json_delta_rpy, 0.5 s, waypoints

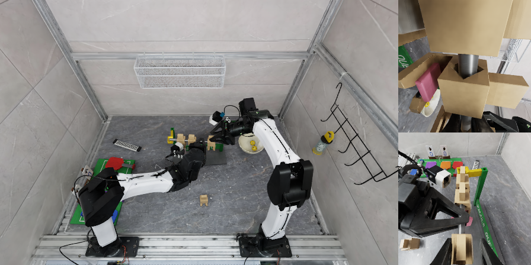R 376 -101 260, 10 84 -53, 99 -10 2, 35. L 373 -52 225, 96 -23 -18, 19 2 98, 12. Camera -128 -44 890, 64 0 -77, 0 -100 0

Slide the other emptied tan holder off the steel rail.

{"right": {"position": {"x": -4.6, "y": 4.6, "z": -3.8}, "rotation": {"roll": 0.0, "pitch": 1.5, "yaw": 0.3}, "grip": 0.38}, "left": {"position": {"x": 0.0, "y": 0.0, "z": -0.1}, "grip": 0.00}}
